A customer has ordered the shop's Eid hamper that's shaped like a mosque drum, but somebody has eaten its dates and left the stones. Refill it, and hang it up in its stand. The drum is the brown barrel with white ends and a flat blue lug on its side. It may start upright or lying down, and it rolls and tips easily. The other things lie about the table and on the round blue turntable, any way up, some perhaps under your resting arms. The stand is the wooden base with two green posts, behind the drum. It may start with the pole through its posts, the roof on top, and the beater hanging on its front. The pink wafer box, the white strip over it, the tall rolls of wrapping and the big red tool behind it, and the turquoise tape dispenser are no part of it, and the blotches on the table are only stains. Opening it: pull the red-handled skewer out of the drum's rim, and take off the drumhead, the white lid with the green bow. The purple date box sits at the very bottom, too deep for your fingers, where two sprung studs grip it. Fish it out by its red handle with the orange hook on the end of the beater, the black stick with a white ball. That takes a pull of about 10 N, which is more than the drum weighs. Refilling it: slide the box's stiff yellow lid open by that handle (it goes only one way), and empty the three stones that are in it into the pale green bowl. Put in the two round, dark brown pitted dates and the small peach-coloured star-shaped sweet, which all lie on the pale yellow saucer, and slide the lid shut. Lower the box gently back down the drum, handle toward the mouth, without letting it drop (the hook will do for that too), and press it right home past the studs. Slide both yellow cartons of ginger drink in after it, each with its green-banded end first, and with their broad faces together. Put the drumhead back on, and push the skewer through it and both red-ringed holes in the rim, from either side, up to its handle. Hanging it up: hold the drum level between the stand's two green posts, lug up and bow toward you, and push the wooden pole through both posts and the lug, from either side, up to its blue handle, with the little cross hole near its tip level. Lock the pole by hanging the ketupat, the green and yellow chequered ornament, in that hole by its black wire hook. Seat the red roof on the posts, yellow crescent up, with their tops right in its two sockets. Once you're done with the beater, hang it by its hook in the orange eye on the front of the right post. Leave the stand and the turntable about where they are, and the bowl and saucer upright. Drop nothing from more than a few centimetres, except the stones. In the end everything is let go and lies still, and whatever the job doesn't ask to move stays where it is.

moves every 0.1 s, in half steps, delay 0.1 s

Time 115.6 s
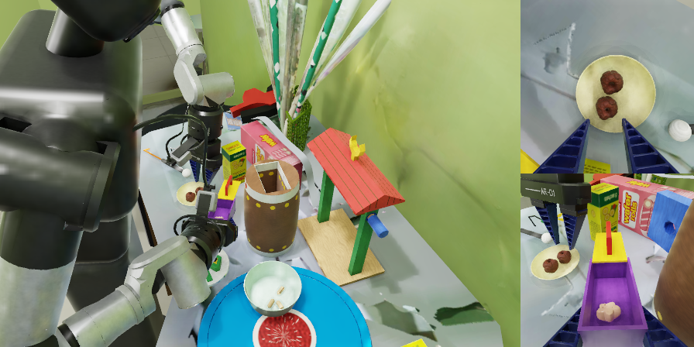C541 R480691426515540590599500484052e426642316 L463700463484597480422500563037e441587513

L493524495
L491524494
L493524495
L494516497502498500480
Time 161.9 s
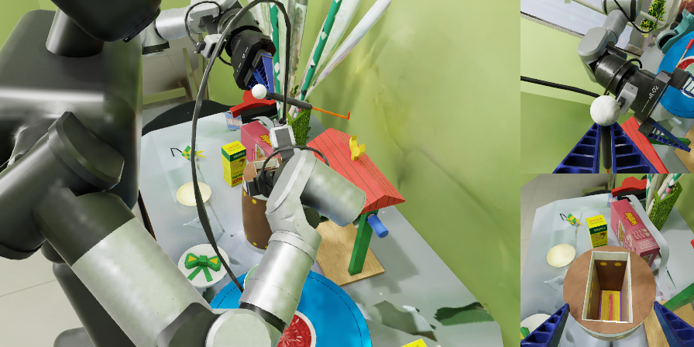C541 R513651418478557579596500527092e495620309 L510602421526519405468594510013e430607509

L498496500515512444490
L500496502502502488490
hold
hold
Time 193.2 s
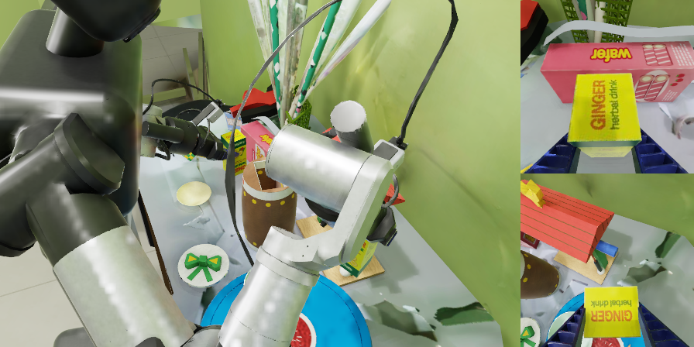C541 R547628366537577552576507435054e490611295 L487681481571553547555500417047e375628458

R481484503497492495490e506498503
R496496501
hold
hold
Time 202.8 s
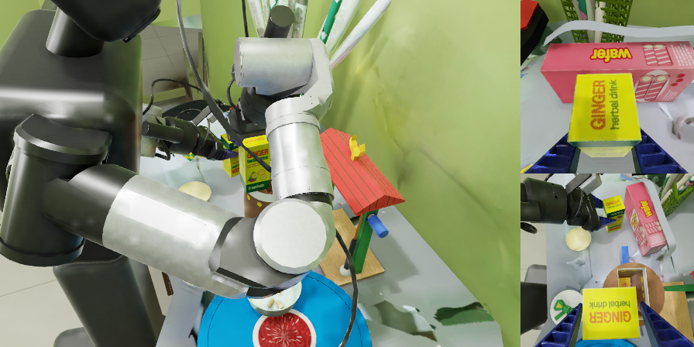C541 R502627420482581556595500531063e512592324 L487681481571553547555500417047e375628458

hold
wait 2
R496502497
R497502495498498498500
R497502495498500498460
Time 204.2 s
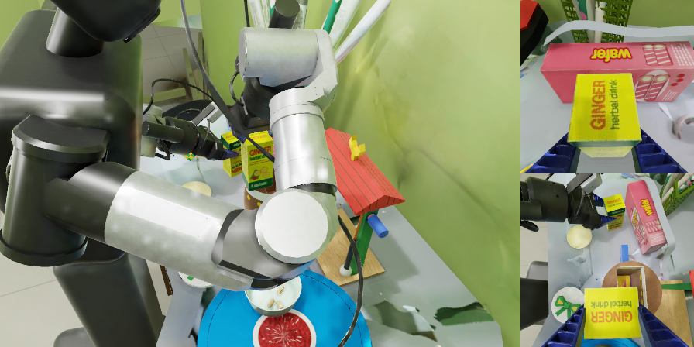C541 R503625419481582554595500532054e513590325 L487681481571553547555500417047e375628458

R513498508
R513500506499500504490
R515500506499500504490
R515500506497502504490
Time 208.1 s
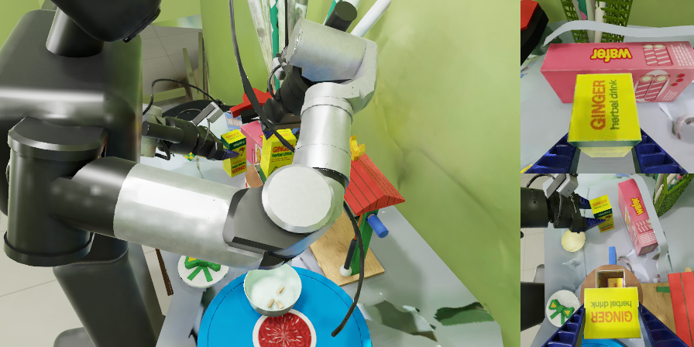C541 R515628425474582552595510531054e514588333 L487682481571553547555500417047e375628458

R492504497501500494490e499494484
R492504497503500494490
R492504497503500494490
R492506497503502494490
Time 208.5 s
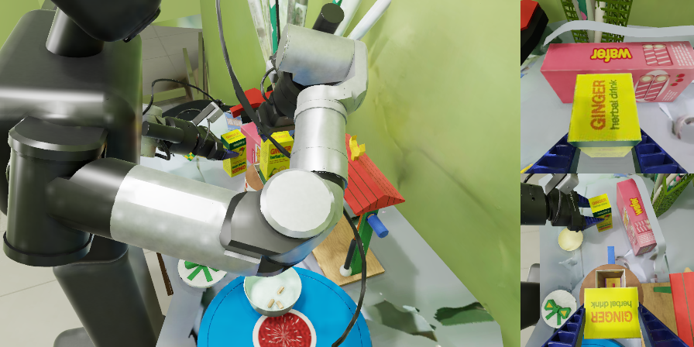C541 R513629425478582553595505532054e514588330 L487682481571553547555500417047e375628458

R492506497501502494490
R492504497501500494490
R496506497
R501510496
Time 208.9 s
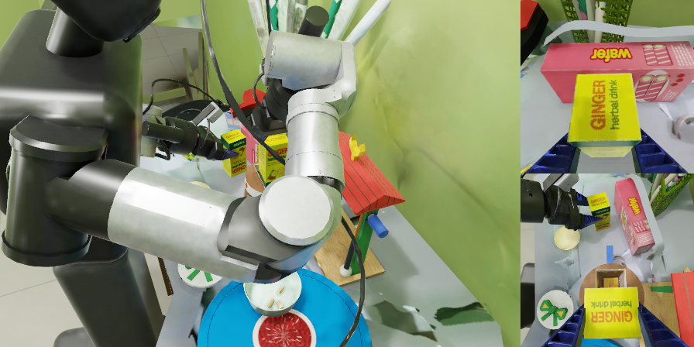C541 R512630424482582554595501531054e514589328 L487682481571553547555500417047e375628458

R500508498
R500506498
R500508498
R500508498
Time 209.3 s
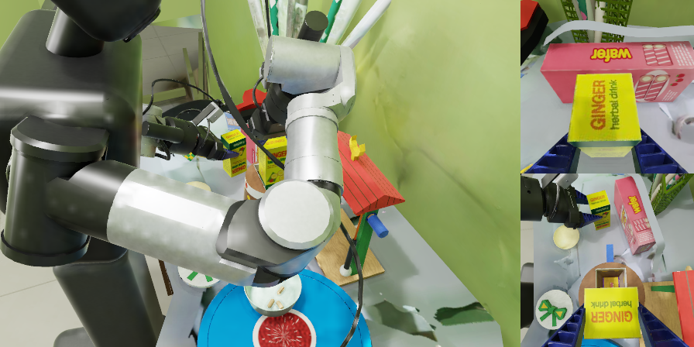C541 R512631424482582554595500531054e513589327 L487682481571553547555500417047e375628458

hold
hold
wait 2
R501512496
R503524494
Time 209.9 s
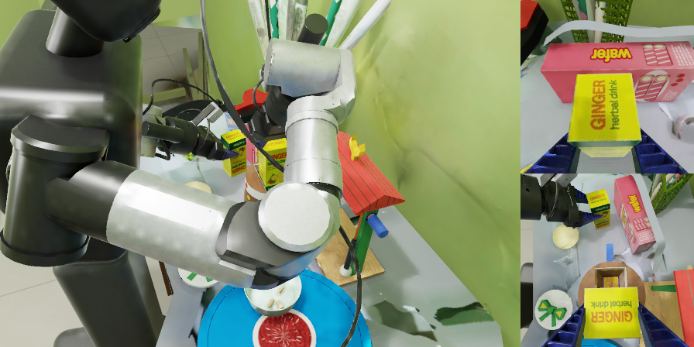C541 R512632423482582554595500531054e513590327 L487682481571553547555500417047e375628458

R503528492
R501520494
R501522494
R501526494498500498490
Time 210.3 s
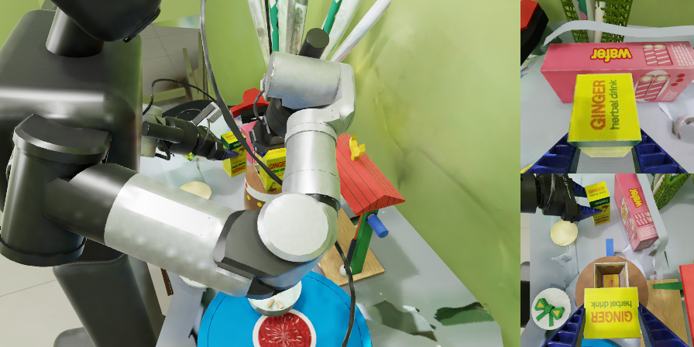C541 R513637422482582554595500531054e512593325 L487682481571553547555500417047e375628458

R501528492
R501520494
R501522496
R500526498
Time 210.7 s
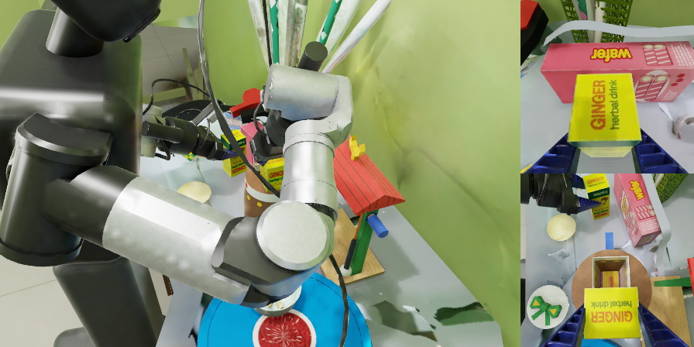C541 R513642421483583554595500531054e512595324 L487682481571553547555500417047e375628458

R500526500
R500528500498500500490
R500528500
R498528498
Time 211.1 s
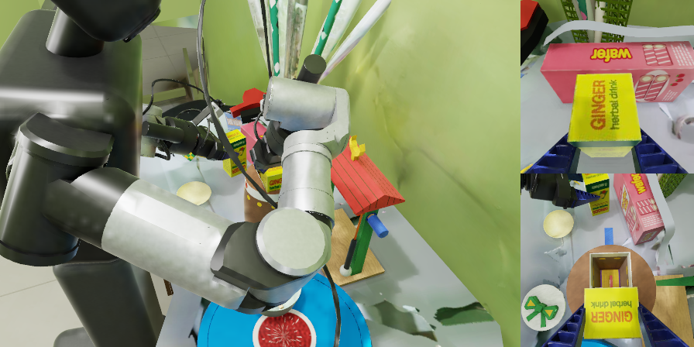C541 R513648421483583553595499531054e511598323 L487682481571553547555500417047e375628458

R500528498
R500528500498500500490
R500528500
R500516500
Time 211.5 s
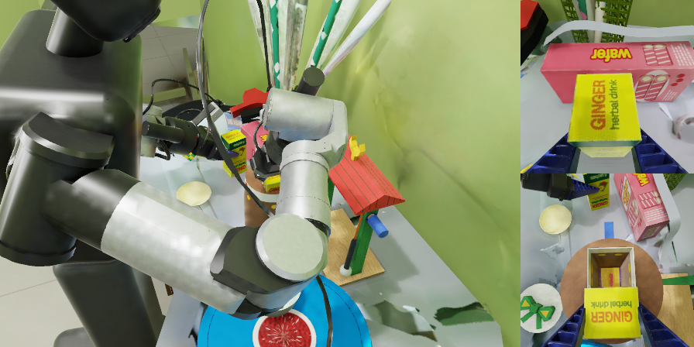C541 R513653421483583553595499531054e510600323 L487682481571553547555500417047e375628458

R500506500498500502514
R500500500500500502513
R500500500500500500511
hold
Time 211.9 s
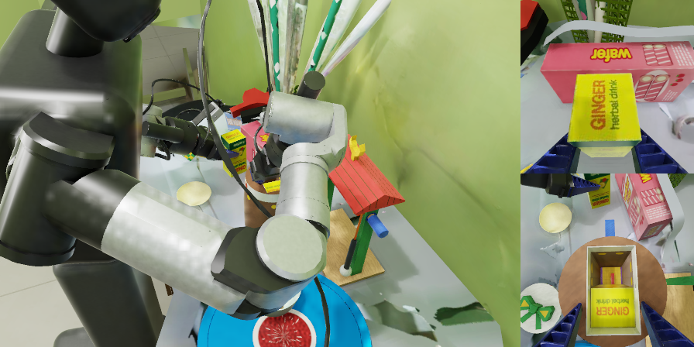C541 R513655421483584552595500531064e510601324 L487682481571553547555500417047e375628458

hold
hold
R500478500
R500454500
R502442500
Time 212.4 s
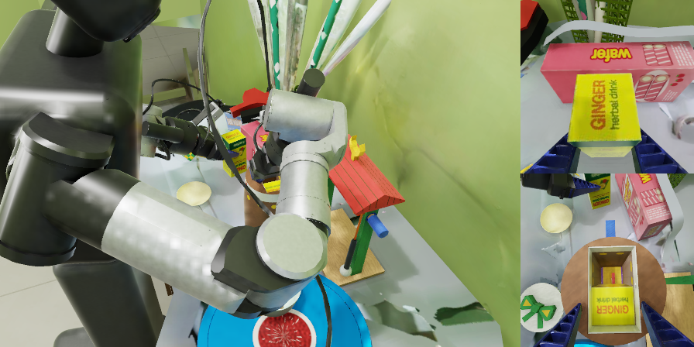C541 R513652420483584552595500531065e510600324 L487682481571553547555500417047e375628458

R502444500
R502466500
R502488500
hold
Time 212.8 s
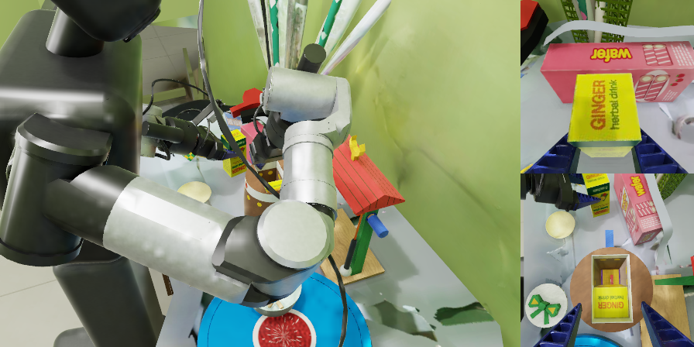C541 R513643421483584552595500531065e512595324 L487682481571553547555500417047e375627458

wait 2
L499486494485504494490
L500472488472506487490
L499462492468508487490
L499462492468510487490
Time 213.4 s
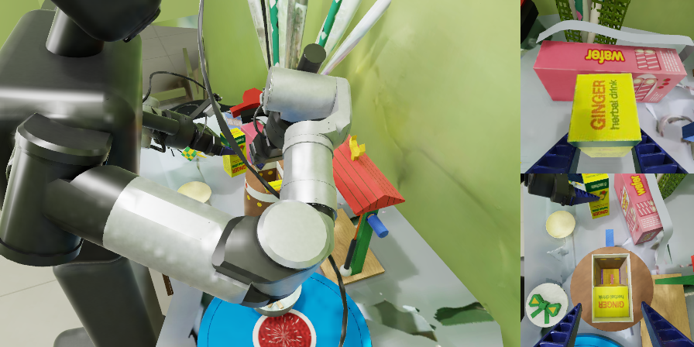C541 R513643420483584552595500531065e512595324 L487678479575555537552484416047e372622464

L499462494470508485490
L499464492468508487490
L502464490468508487490
L504464490468508485490
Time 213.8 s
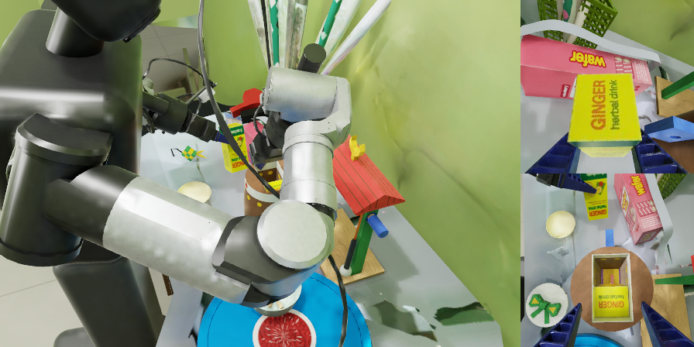C541 R513643420483584552595500531065e512595324 L488671476583554518544458421047e369609475

L504466488468508487490
L506468491468508487490
L510466487468510487490
L512470488468508487490
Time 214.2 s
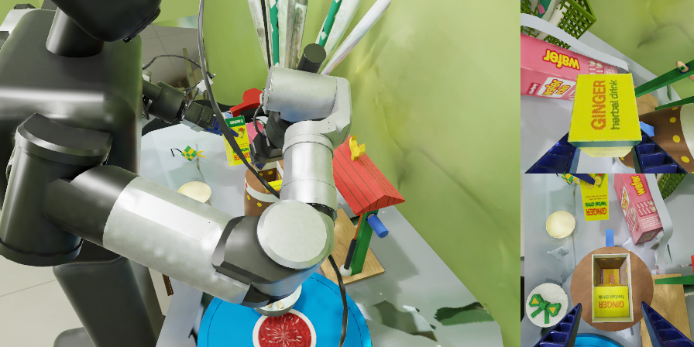C541 R513643420483584552595500531065e512595324 L489664473588547502535437430047e368600481

L515468484468508487490
L517468484468508487490
L521466483468510487490
L521466483466508486490
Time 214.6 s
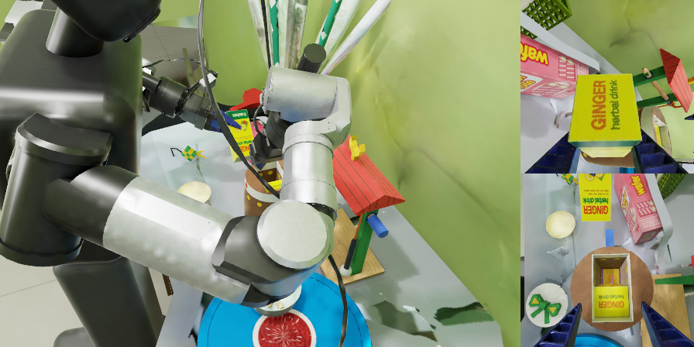C541 R513643420483584552595500531065e512595324 L493656469592535483522417449047e372596487

L521466483466508484490
L521468481466508484490
L514482490481506493490
L504496499
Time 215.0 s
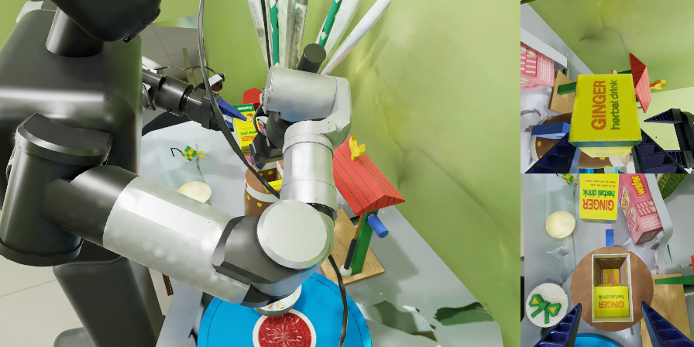C541 R513643420483584552595500531065e512595324 L497649465594520471511406469047e376598492

hold
hold
L501494492486496498490e497510491
L504480476450488494490e492534476
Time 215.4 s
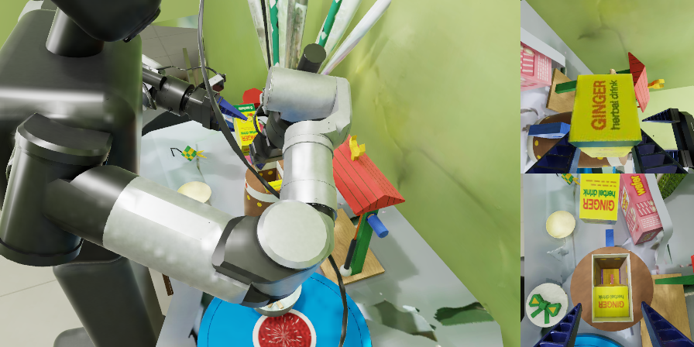C541 R513643420483584552595500531065e512595324 L497649465594519471511405471047e376599492

L507464459408482491490e490562458
L509448455375478484490e495582442
L512440461358478477490e503594430
L512448474356482475490e514594425
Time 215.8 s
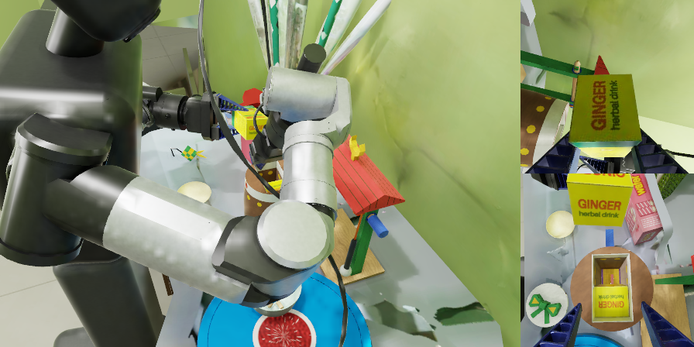C541 R513643420483584552595500531065e512595324 L499639458598491480501410545047e376611483

L508460485368484475490e522582428
L504478490396488479490e522562441
L501492492435494486490e516538462
L503498494475498494490e508516485
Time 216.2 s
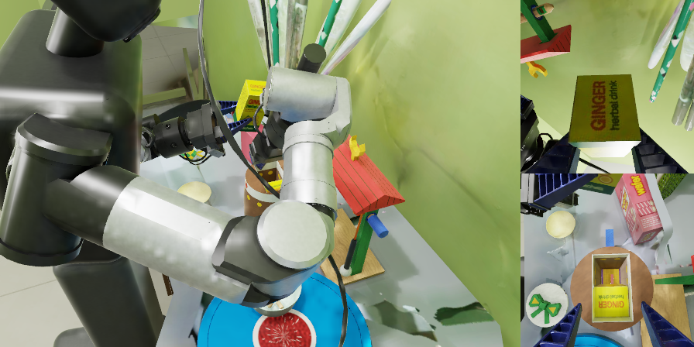C541 R513643420483584552595500531065e512595324 L500632456595470509483476596047e379626470

hold
hold
hold
hold
R494462523503502507513
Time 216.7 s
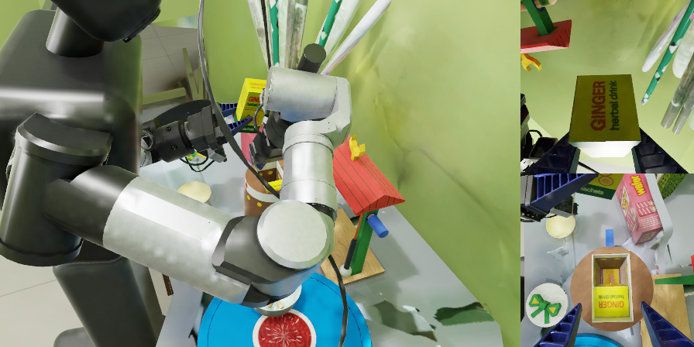C541 R513643420483584552595500531065e512595325 L500632455594469512483483597047e380628469

R490426547508506513513
R492408562510508514507
R491412557508508515500
R489410559510506516500
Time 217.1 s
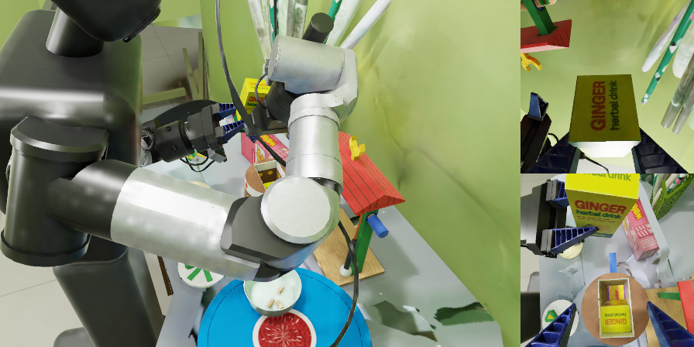C541 R510629429478579557596508527077e514590332 L500632455594469512482483597047e380628469

R491410559510506516500
R490410561510508516500
R490412561510508516500
R494452540505506509500
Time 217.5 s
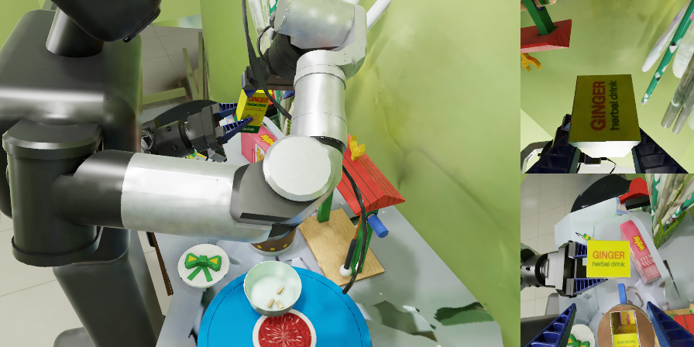C541 R508613440472573562596516524077e515584341 L500632455594469512482483597047e380628469

R499490516501502504500
R499506508
R498508510502502502500
R498508510
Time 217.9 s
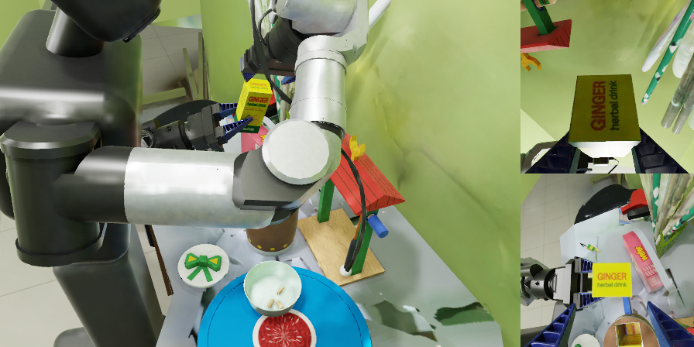C541 R507607446470570565595521522077e514581346 L500632455594469512482483597047e380628469

R497510508502500502500
R496508510
R498508510502500502500
R498508510502502502500
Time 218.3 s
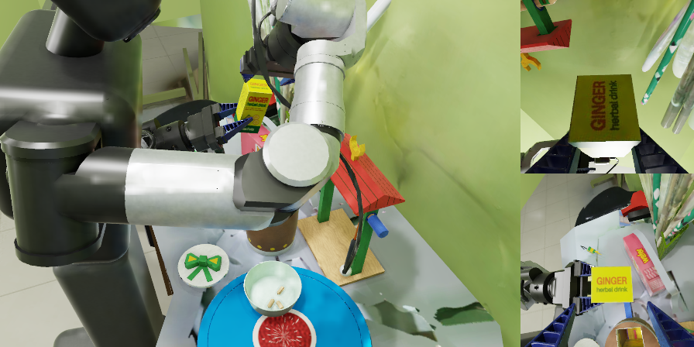C541 R507608447469569566595522522077e514583346 L500632455594469512482483597047e380628469

R499508508
R499506506
R499504504
hold
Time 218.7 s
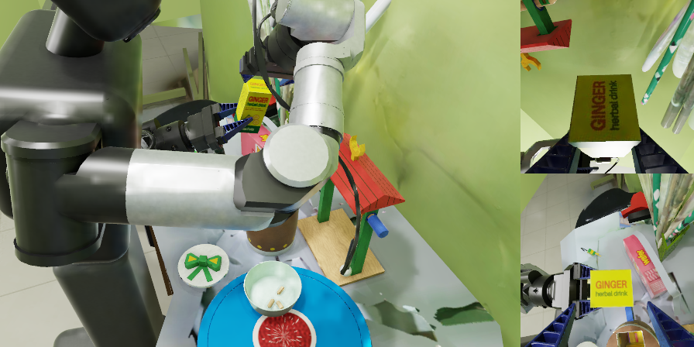C541 R506609448469568566595522521077e514584347 L500632455594469512482483597047e380628469

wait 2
R497508506
R496512510500500502500
R494512511
R496510512
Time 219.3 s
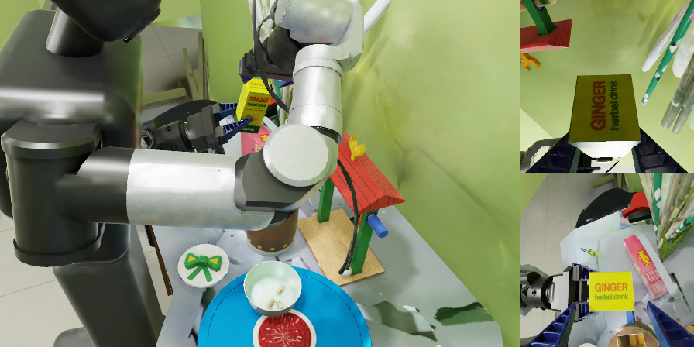C541 R506610449469568566595523521077e514584347 L500632455594469512482483597047e380628469

R496510510
R497510508
R497510508
R499506504
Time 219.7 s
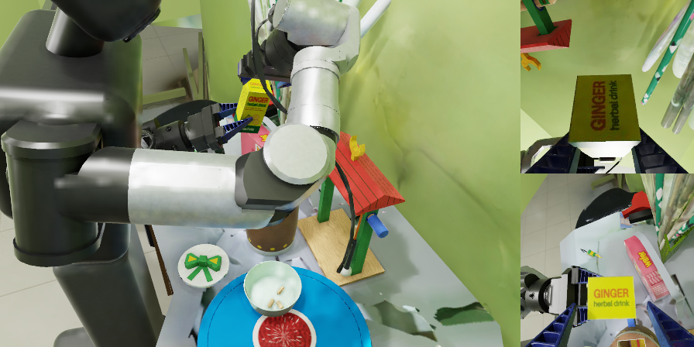C541 R505612451469568566595523521077e514585349 L500632455594469512482483597047e380628469

R499506504
R499506506
R497508508
R497508506
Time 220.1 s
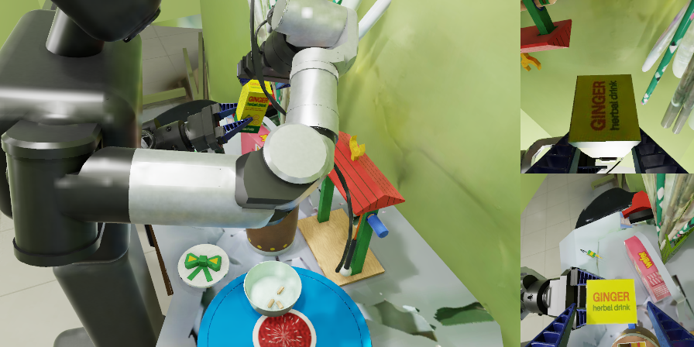C541 R505613452469568566595523521077e514586349 L500632455594469512482483597047e380628469

R497508506
R497506506
R497506508
R497508508
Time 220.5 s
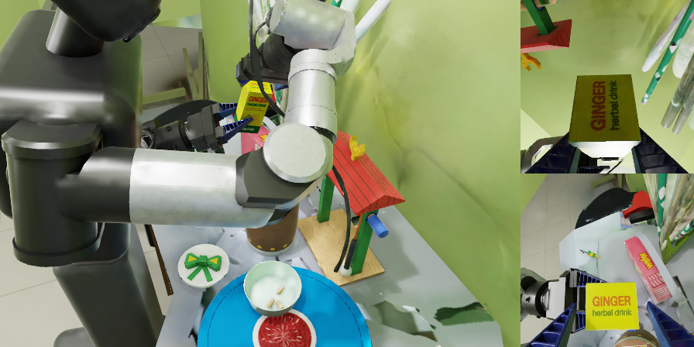C541 R504615454469568566595523521077e513586350 L500632455594469512482483597047e380628469

R497508506
R497508506
R499504504498500500460
R500502502498500500460
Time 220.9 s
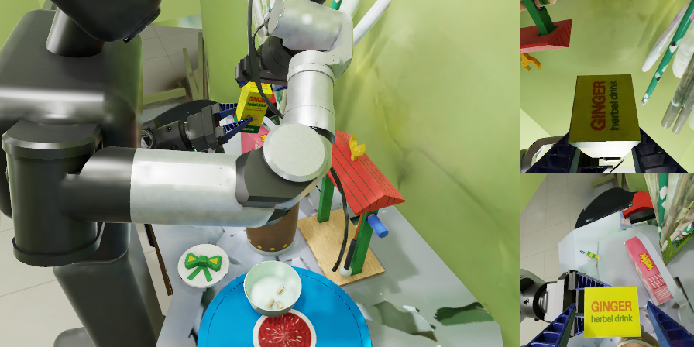C541 R503616455469568566595523521071e513587351 L500632455594469512482483597047e380628469

R500500500500500500460
R500500500500500500460
R500500500500500500460
R500500500500500500460
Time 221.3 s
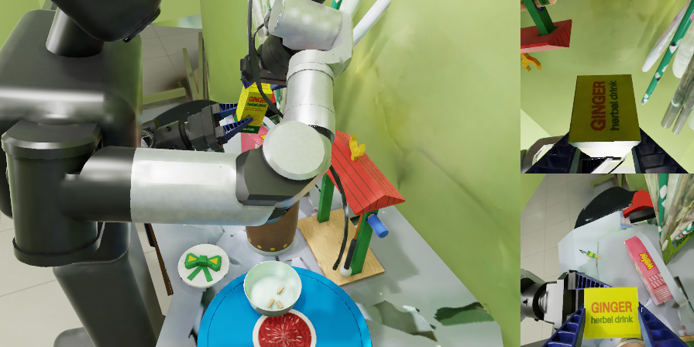C541 R503616455469569566595523521054e513587351 L500632455594469512483483597047e380628469

hold
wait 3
L498500500502500500540
L498500500502500500540
L500500502500500500538
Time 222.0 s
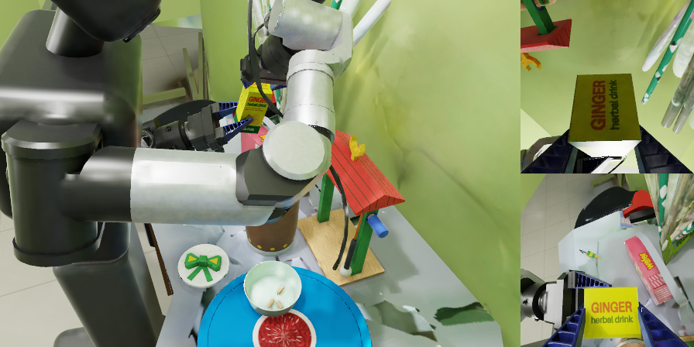C541 R503616455469569566595523521054e513587351 L500632455594469511482483597063e380628469

L500502502500500500518
hold
hold
hold
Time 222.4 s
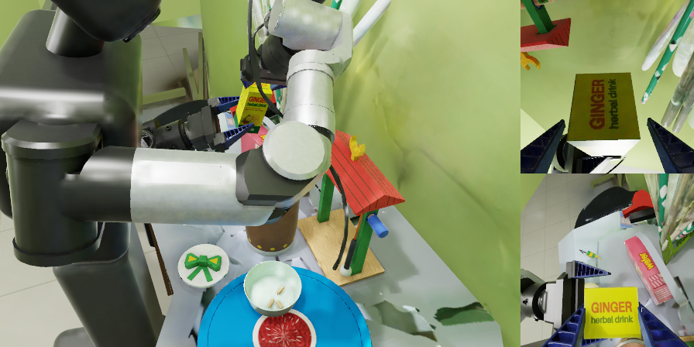C541 R503616455469569566595523521054e513586352 L500632455594468512482483597091e380628469

hold
R506490499
R512480498
R516472501
R516472501
R510482500
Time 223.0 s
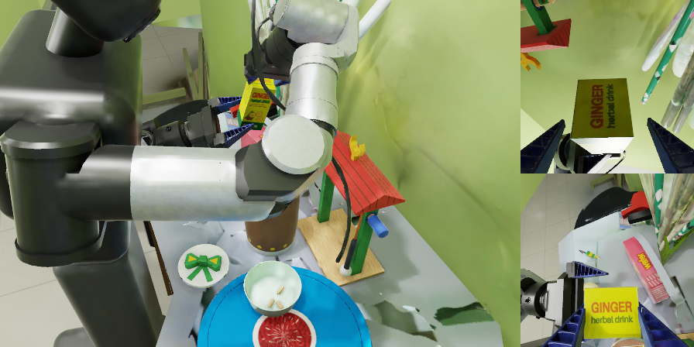C541 R506613454469569566595523521054e513584352 L500632455594469512482483597091e380628469

R508484499
R510482500
R512478500
R508482499
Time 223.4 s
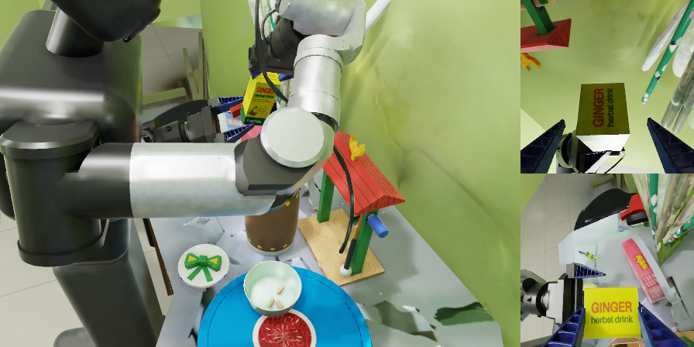C541 R508610454469569566595523521054e513582353 L500632455594469512482483597091e380628469

R508484501
R508484501
R506486501
R504488501
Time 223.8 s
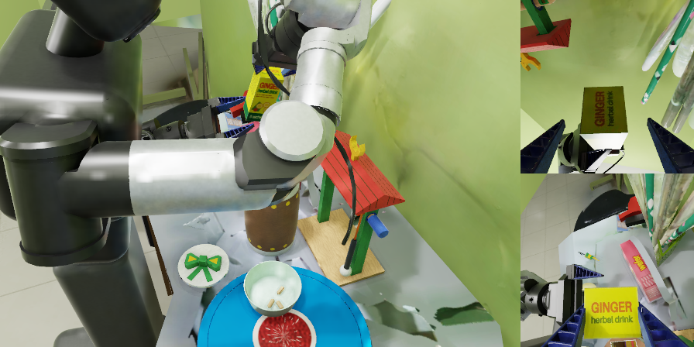C541 R510607454469569566595523521054e513580354 L500632455594469512482483597091e380628469

R504488501
R504488501
R504488499
R504490499
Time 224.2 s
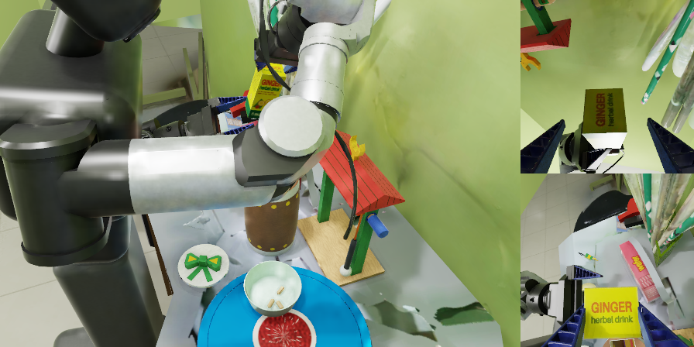C541 R511605454469569566595523521054e513579354 L500632455594469512482483597091e380628469

R504490501
R504492501
R504492501
R504492501
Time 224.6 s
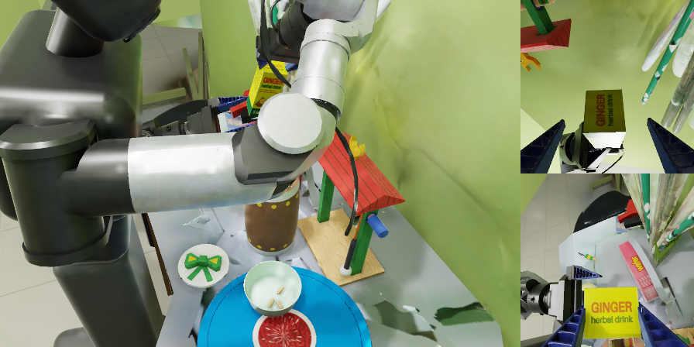C541 R511604454469569566595523521054e513578355 L500632455594469512482483597091e380628469

R502490500
R502490500
R502490500
R502492500
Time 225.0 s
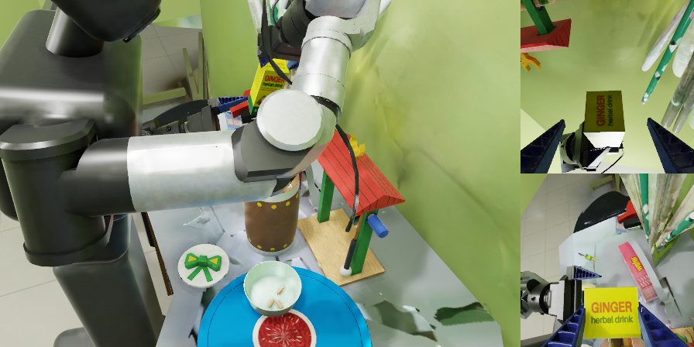C541 R512603454469569566595523521054e513577355 L500632455594469512482483597091e380628469

R502492500
R504492501
R502492500
R500494502
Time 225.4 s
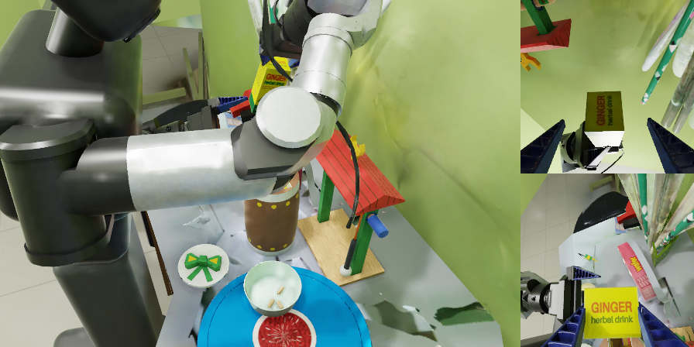C541 R513602454469569566595523521054e513576355 L500632455594469512482483597091e380628469

R500496502
hold
hold
hold
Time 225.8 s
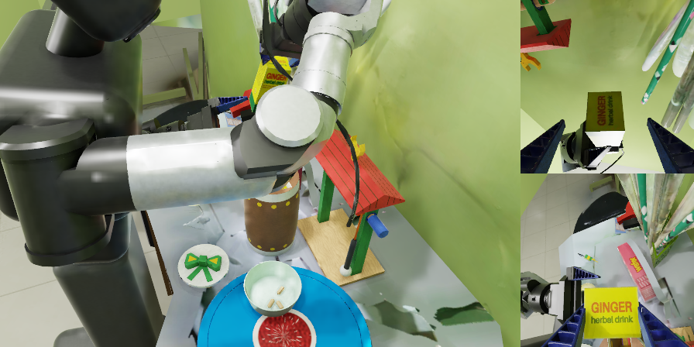C541 R513602454469569566595523520054e512576356 L500632455594469512482483597091e380628469

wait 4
R500470474492492489490
R500442449481484477490
R503452468488490484490
R503484494
R504504499
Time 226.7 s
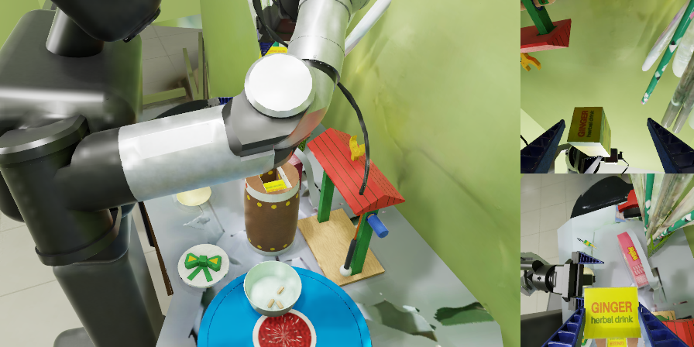C541 R513593448472576558595515526054e511567357 L500632455594469512482483597091e380628469

hold
R505512493500500498490e504508488
R515540472499498494490e514524464
R521578447497498491490e521544434
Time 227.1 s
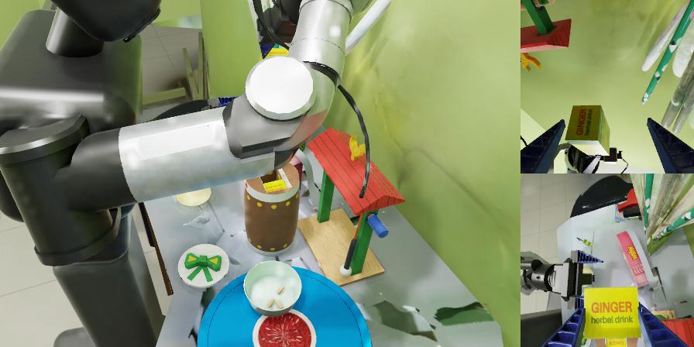C541 R513595446472577558595515527054e512568355 L500632455594469512482483597091e380628469

R514606427493496491490e520556414
R497616418491494493490e514556411
R483604426492494497490e504550422
R482570449494494499490e500532449
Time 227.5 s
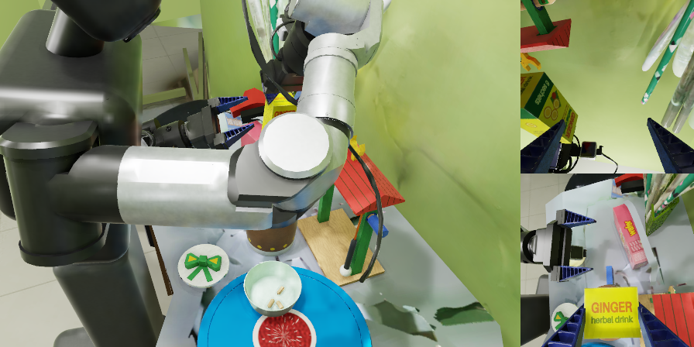C541 R515615432475580554595510529054e515577340 L500632455594469512482483597091e380628469

R489530478e499514480
R497506495
hold
hold
